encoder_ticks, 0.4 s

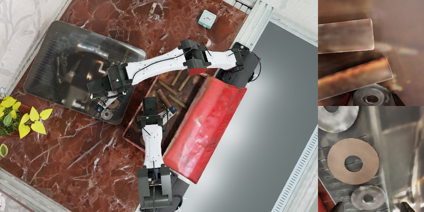R joints 47 134 128 -75 6 -38, 350 39 115, 19 5 -98, 98 -11 19, 65. L joints -54 96 52 -45 0 55, 154 89 16, 0 0 -100, -94 34 0, 43. Camera 102 123 1292, 6 -10 -99, -86 -51 0
2578,3570,3501,1200,2119,1615,65,1429,3146,2636,1533,2043,2675,43

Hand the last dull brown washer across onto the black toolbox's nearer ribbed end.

2475,3426,3370,1296,1953,1523,65,1466,3111,2703,1424,2104,2665,31
